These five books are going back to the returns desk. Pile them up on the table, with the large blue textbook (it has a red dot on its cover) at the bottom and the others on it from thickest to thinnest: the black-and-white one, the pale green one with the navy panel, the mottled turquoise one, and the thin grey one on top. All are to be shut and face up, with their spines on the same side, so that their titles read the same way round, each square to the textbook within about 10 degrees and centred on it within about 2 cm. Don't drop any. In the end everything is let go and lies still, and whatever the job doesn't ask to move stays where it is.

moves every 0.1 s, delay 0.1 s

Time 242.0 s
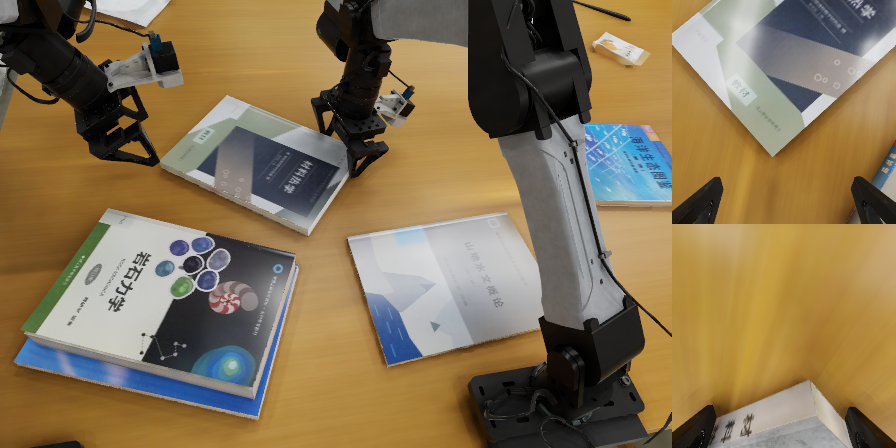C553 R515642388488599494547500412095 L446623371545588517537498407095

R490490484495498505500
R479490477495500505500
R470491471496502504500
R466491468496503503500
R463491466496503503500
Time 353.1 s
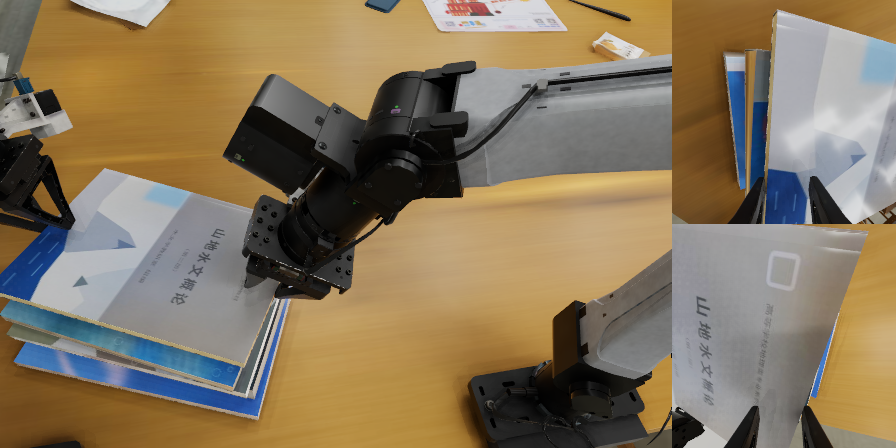C553 R491613307460592500591540486032 L435612323539592498591461487033

R459472515510507520500 L512493476497502490500
R461473519510506521500 L515494480497502490500
R462474521510505521500 L516496482497501490500
R463475522510505521500 L516497482497500490500
R462474522510504521500 L516498482496500490500
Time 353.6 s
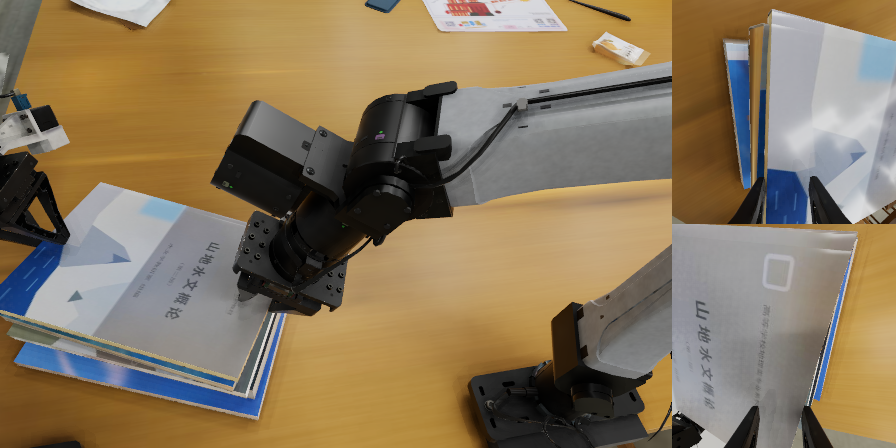C553 R490616305460592501591539484032 L434615321540592497591460485033

R462472522510504521500 L516496482496500490500
R462473521510504520500 L515496482495500490500
R463474521510503520500 L515497482495500490500
R464473521510503520500 L515497481494500490500
R464472521510503520500 L515496480494500490500
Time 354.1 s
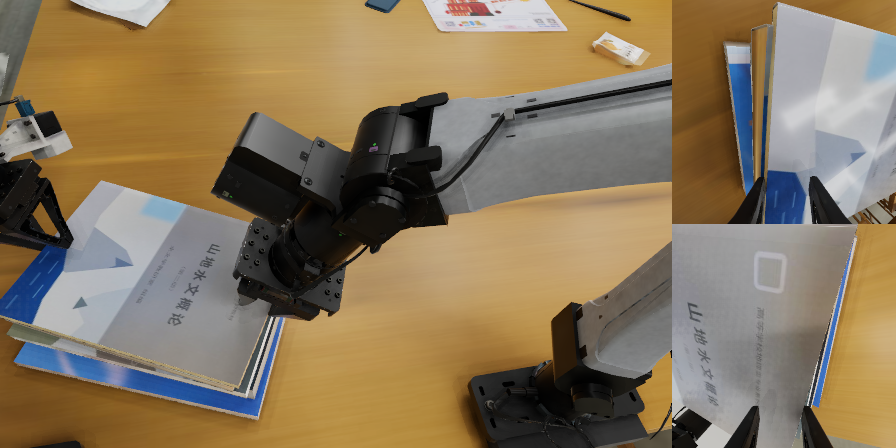C553 R490618306461592501591539484032 L434617322540592498590460484033

R464470521510503520500 L515494480493499490500
R464470521510503520500 L515493480493499490500
R464470521510503520500 L515493480493499490500
R464470521510503520500 L515493480493499490500
R464470521510503520500 L516493480493499490500
R464470521510503520500 L516493480493499490500
R464470521510503520500 L515493480493499490500
R463467521510503520500 L516490480493499490500
R462463521510503521500 L517488479493499489500
R462463523510501521500 L516489476492498489500
R462464524510499521500 L516489474492496489500
R462464525511498521500 L516489472492494489500
R462464524511495521500 L515489469492492489500
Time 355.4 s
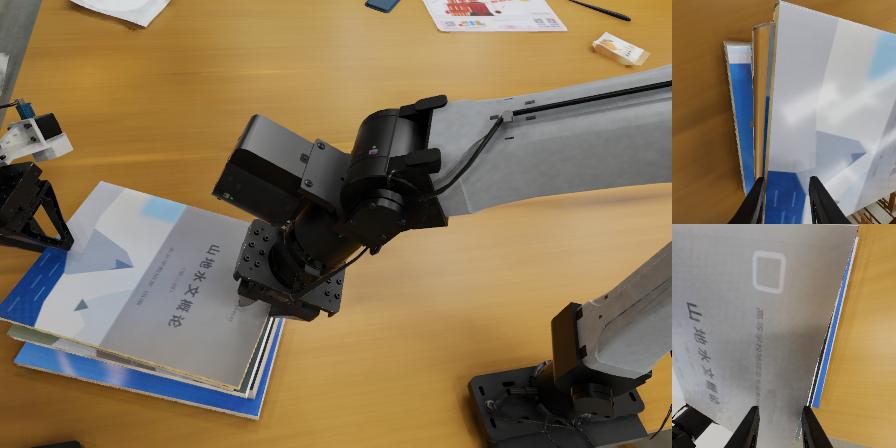C553 R490618306460592501591539485032 L434618322540592499590460485033

R462464525511494521500 L515489468493491490500
R462464525510495521500 L516490470493493490500
R462464523510497520500 L517489475493495489500
R462464522510499520500 L518489478493497489500
R462464522511500520500 L518489478493497489500
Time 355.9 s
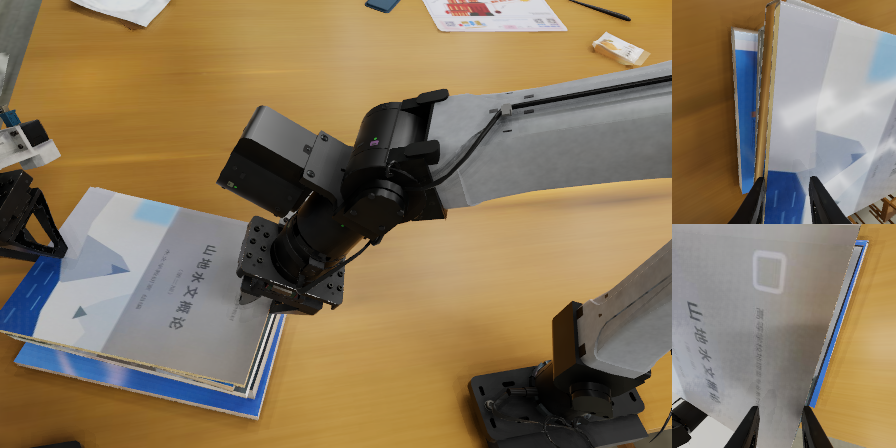C553 R490618306460591498591540490032 L433618319540592501591460490033

R462464522511500520500 L518489478493497489500
R462464522510501520500 L518489479493498489500
R462464522510501520500 L518489478493498489500
R462464522510501520500 L518489478494498489500
R462464522510501520500 L518489478494498489500
R462464522510501520500 L518489479493498489500
R467469521510504517500 L514491482494501491500
R472474519511508513500 L511493485494504494500
R477480519511512510500 L507495488494507496500
R483484519511515507500 L503497491495509498500
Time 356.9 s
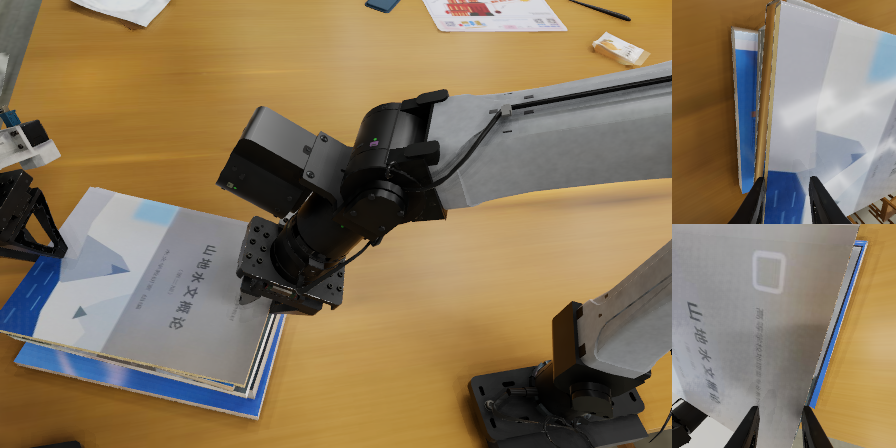C553 R490618306460592501591540489032 L433618319540592499591460490033

R492490515508512504500 L497498493496508500500
R502495512506509501500 L492499496498506502500
R506496509505506501500 L489497497499504502500
R510496507505505501500 L486496497499502502500
R512486506504504500500 L487488496
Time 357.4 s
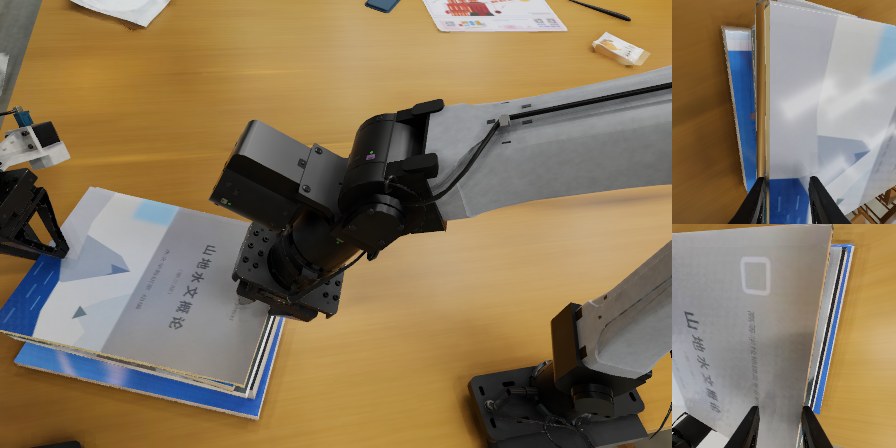C553 R491620306462592505591538483032 L433619320541591495590459484033

R510473506504503501500 L488480495498501502500
R514466506504503502540 L484476499500502502540
R516463505505503502540 L478477502500501503540
R523462504505503502540 L469477505501501504540
R528462503505502501524 L465476506502501505523
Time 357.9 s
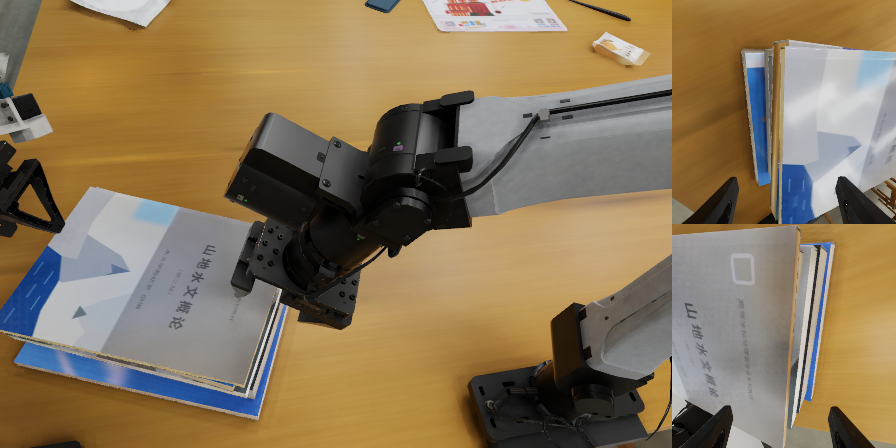C553 R495614304462592504591539482079 L427612325540592499590461483080

R527466505505503501515 L468478504502502505514
R526469505505503501500 L470480500502502504500
R524474506505503500500 L474483496500502504500
R522476506505503500500 L475485494499502504500
R520477506505503500500 L478486494499502504500
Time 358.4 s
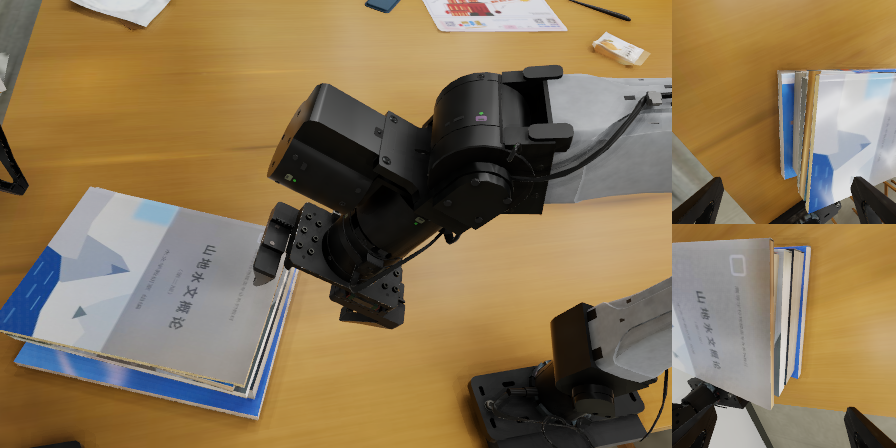C553 R503606302462592504591539482094 L416605332536593506592465480094

R517478507505503501500 L482488492499502503500
R513481508505503501500 L486491490498501503500
R511482509505503502500 L488491490498501503500
R510483509505502502500 L488491490498501503500
R510482509505502502500 L487491491499501503500
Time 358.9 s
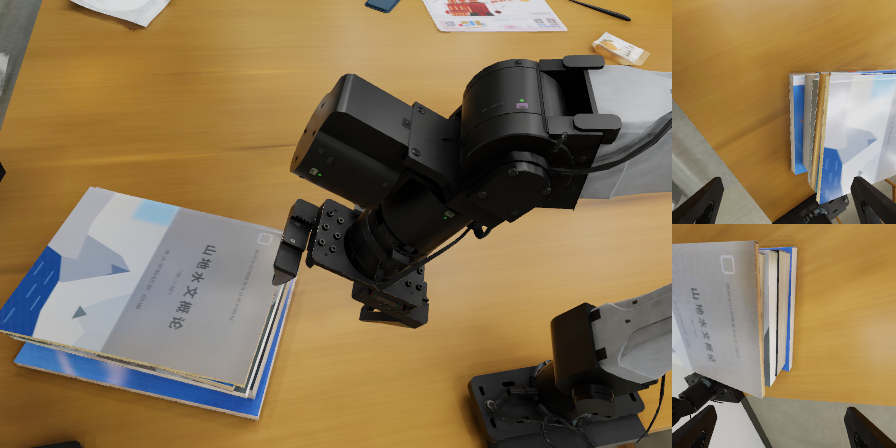C553 R507604302463593504591537482094 L412603333535593507592467479094

R511482509505503502500 L486491491499500503500
R511482509505503502500 L487492491498500503500
R510482509505503503500 L488492491498500502500
R508483509505503503500 L491494490498500502500
R506485509505503503500 L493495489497500502500
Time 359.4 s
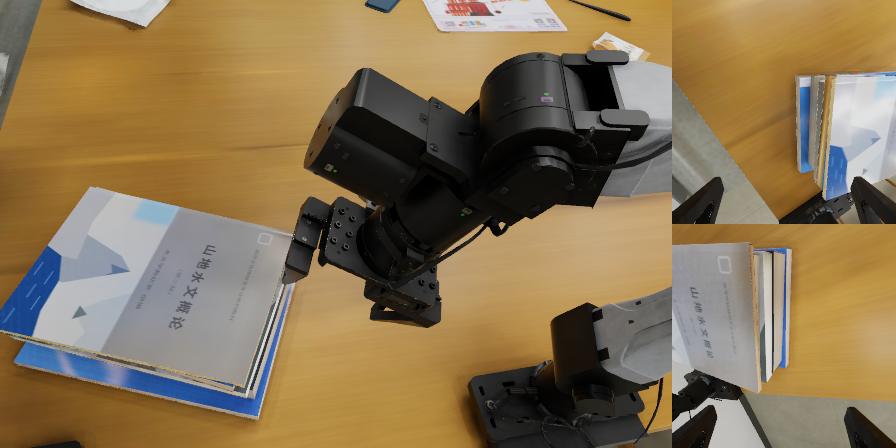C553 R509602301463593504591538482094 L409601334534594509592469478094

R505486510505503502500 L495496488497500502500
R504487510505503502500 L495496489497500502500
R504487510505502502500 L495496489498500502500
R504486510505502502500 L495495489498500502500
R503488509505502502500 L496495490
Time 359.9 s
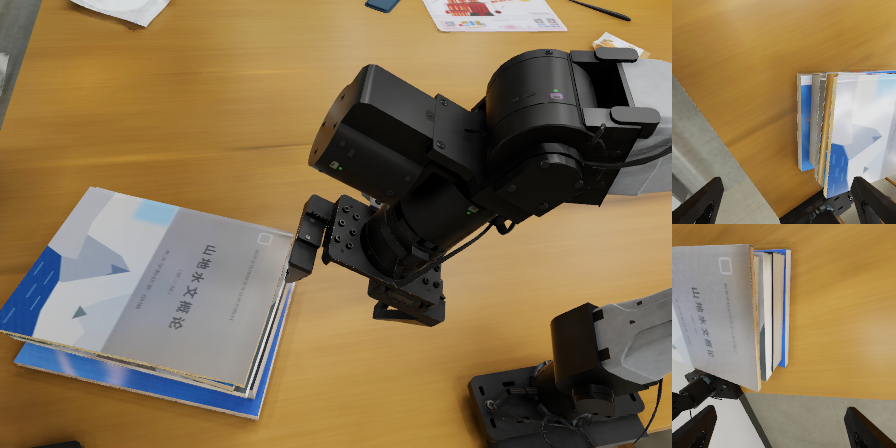C553 R509601302462592505591538482094 L408601333534594507593469479094

R503492507504502502500 L497495493
R502498504 L499495496
R502501502 L500495498
R501502501 L500496500
R500502500 L500497500
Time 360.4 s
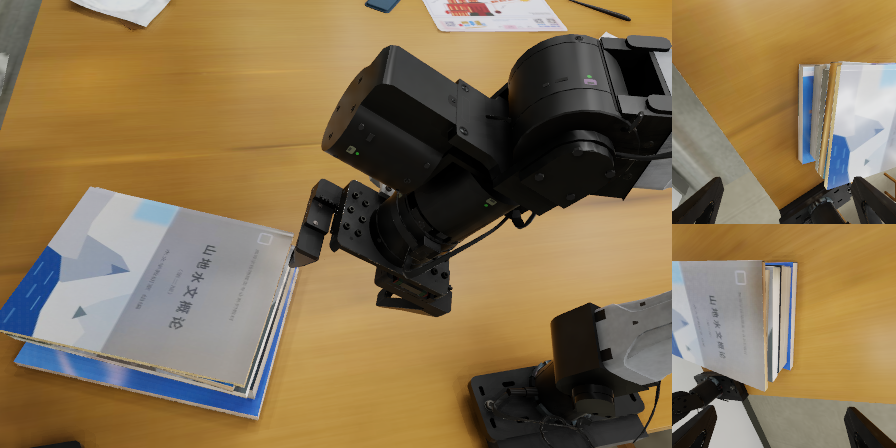C553 R510599303460591509590541482094 L408600331532594506593469479094

R500502500
R500502500
R500502500
R500502499
R500502499
R500502499
R500502499
R500502499
R500502499
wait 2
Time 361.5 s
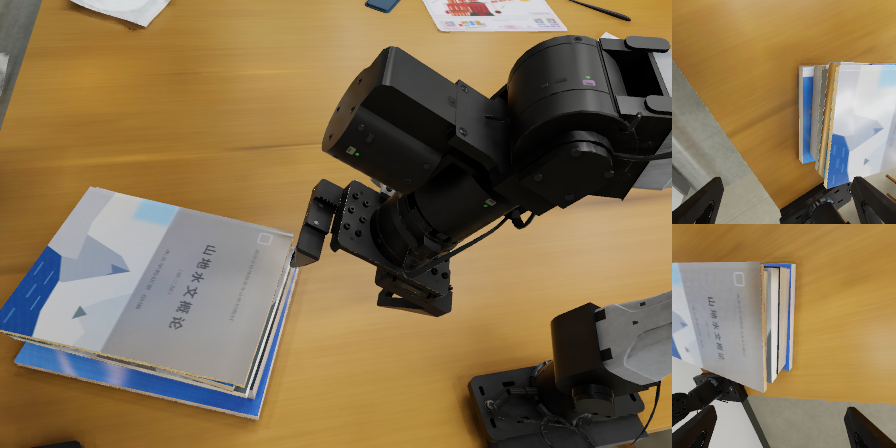C553 R510599303461592509590540482094 L408600331532594507593470479094

hold
hold
hold
hold
hold
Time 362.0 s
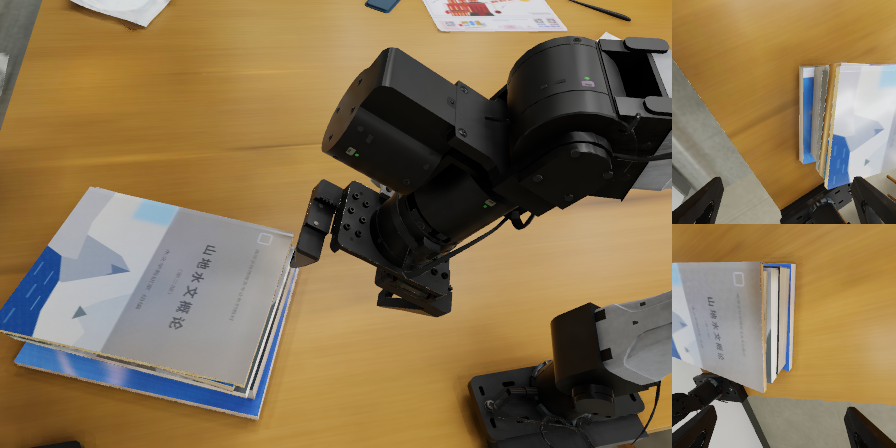C553 R510599303461591509590540482094 L408600331532595507593470479094

hold
hold
hold
hold
hold
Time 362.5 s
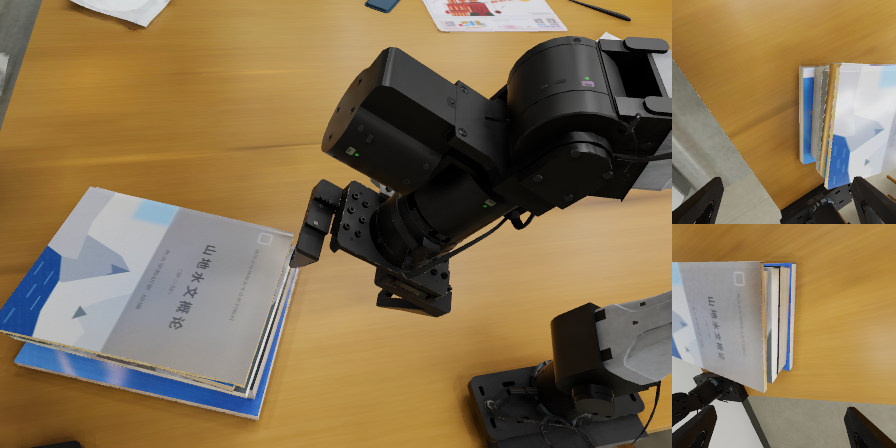C553 R510599303460591509590541482094 L408600331532595507593470479094

hold
hold
hold
hold
hold
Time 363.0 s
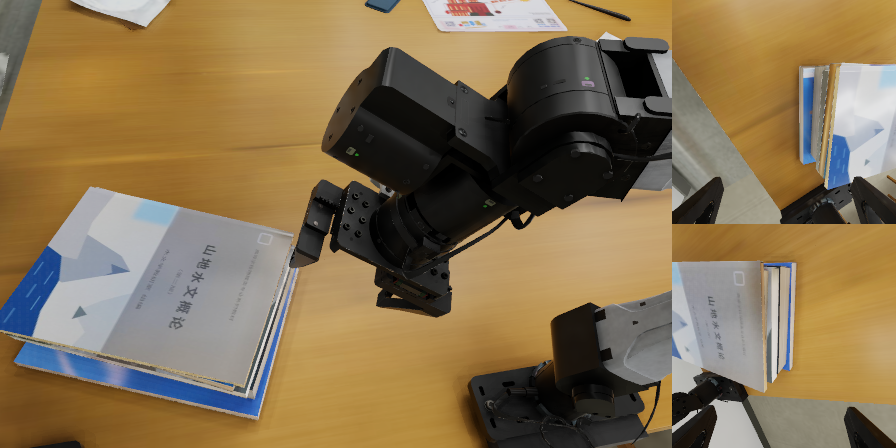C553 R510599303460591509590541482094 L408600331532595507593470479094

done
